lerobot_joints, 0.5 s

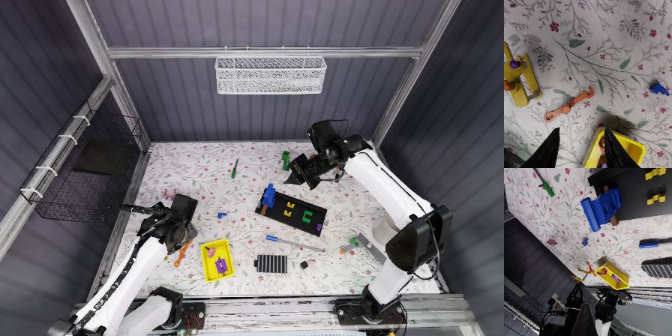R joints 24 99 99 -65 -31 75, 332 -61 243, 12 62 -78, -67 -53 -52, 0. L joints -18 57 45 -60 -16 -55, 207 286 124, 37 18 -91, 61 -78 10, 44. Camera -123 62 872, 63 -1 -78, -2 -100 0
{"right_j1.pos": 23.9, "right_j2.pos": 98.9, "right_j3.pos": 99.3, "right_j4.pos": -65.1, "right_j5.pos": -30.6, "right_j6.pos": 75.5, "right_grip.pos": 0, "left_j1.pos": -18.0, "left_j2.pos": 56.5, "left_j3.pos": 45.3, "left_j4.pos": -60.1, "left_j5.pos": -15.9, "left_j6.pos": -54.7, "left_grip.pos": 46}

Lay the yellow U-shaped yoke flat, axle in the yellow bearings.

{"right_j1.pos": 24.1, "right_j2.pos": 96.1, "right_j3.pos": 100.9, "right_j4.pos": -65.7, "right_j5.pos": -30.5, "right_j6.pos": 77.0, "right_grip.pos": 0, "left_j1.pos": -0.8, "left_j2.pos": 58.4, "left_j3.pos": 47.5, "left_j4.pos": -67.8, "left_j5.pos": -11.8, "left_j6.pos": -51.9, "left_grip.pos": 47}
